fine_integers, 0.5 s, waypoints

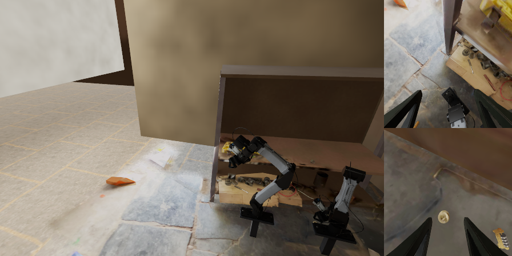R 218 -229 70, 46 29 -84, 56 -83 2, 58. L 90 393 496, 32 39 -86, 76 -65 -2, 92. Camera -971 384 1232, 87 25 -42, 28 -96 0
21804,-22861,6954,-27545,-8495,-8162,5833,9014,39305,49625,-25680,-11777,-6839,9220

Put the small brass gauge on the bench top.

19532,-21689,3183,-26980,-8469,-7814,5878,9034,39295,49643,-25681,-11766,-6843,9220
